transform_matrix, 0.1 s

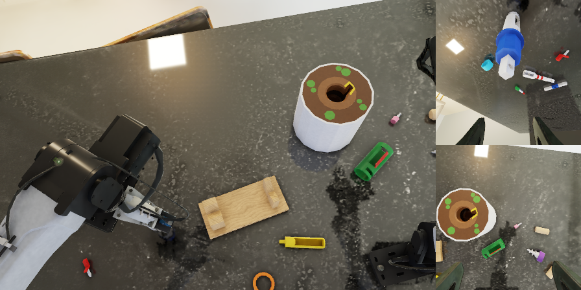R 274 -395 324, 48 -1 -88, 0 -100 1, 92. L 225 205 225, 27 24 -93, -79 61 -7, 52. Camera 5 8 844, 39 -2 -92, -24 -97 -8
right matrix: 0.876 0.001 0.482 0.274 0.006 -1.000 -0.009 -0.395 0.482 0.011 -0.876 0.324; gripper: 0.092
left matrix: -0.555 -0.787 0.268 0.225 -0.753 0.613 0.239 0.205 -0.353 -0.069 -0.933 0.225; gripper: 0.052

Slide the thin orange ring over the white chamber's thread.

left matrix: -0.535 -0.845 0.025 0.215 -0.845 0.535 -0.013 0.186 -0.002 -0.028 -1.000 0.217
